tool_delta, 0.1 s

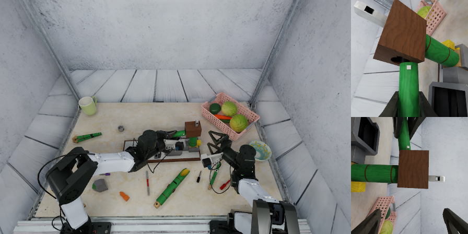R 155 685 454, -61 8 79, -4 -100 6, 83. L -3 713 500, 68 26 69, 18 85 -50, 25. Camera 881, 0 76 65, 100 0 0

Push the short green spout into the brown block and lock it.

R500500500500500500499 L507490503498499504475
